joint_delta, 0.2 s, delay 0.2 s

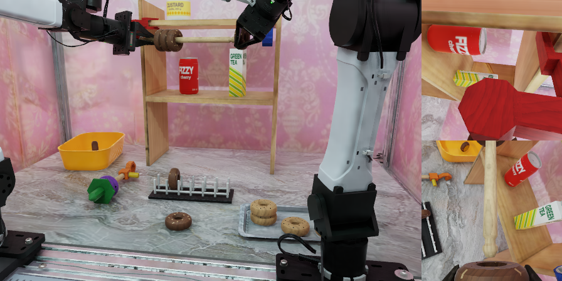R joints 21 82 101 -59 -18 -53, 333 -126 382, 59 54 -60, 81 -31 51, 55. L joints -14 82 75 -3 25 -89, 427 124 378, 76 -63 -16, 16 -7 99, 13. Camera -508 -185 358, 96 15 -25, 16 -99 0

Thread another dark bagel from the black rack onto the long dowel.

R537533530507531525488 L502501501499504500487
